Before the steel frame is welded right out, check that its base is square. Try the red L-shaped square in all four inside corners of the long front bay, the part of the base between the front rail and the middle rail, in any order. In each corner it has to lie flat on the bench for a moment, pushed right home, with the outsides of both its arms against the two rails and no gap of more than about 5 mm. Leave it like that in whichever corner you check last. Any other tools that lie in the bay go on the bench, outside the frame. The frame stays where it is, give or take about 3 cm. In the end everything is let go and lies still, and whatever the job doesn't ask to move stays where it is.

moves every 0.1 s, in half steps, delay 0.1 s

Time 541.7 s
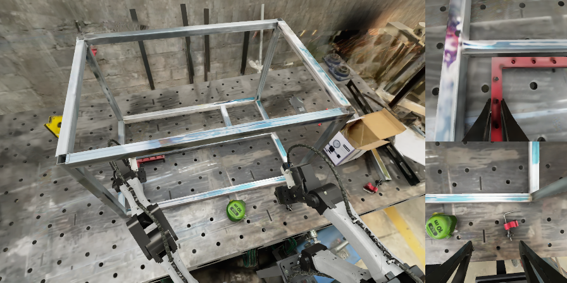C557 R578706325491591540598500522073 L420734356488583554597500522016

L498538501
L498538501
L498536500
L499524498
L499508498
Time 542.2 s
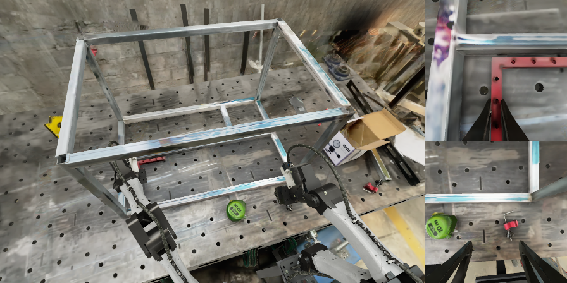C557 R578706325491591540598500522073 L420738356489584553597499522016

hold
hold
L499498498500500502514
L499498498500500502513
L499500498500500502512
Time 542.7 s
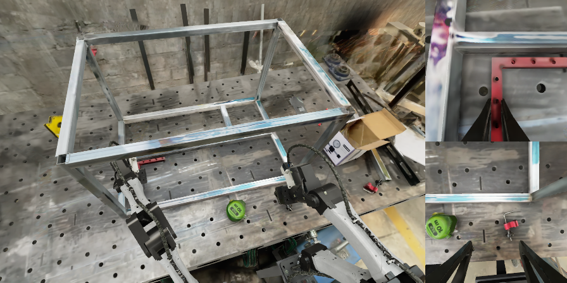C557 R578706325491591540598500522073 L420738357488584554597499523022

L504506493
L507508487495500497500
L507510487493500496500
L507494487495500497500
L507476489495500497500
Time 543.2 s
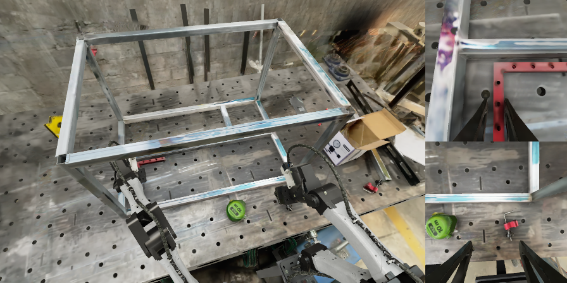C557 R578706325491591540598500522073 L419738357487583555597500523028

L504452493496500501500
L502428500496500507500
L501432511491500527495
L501444519487500544495
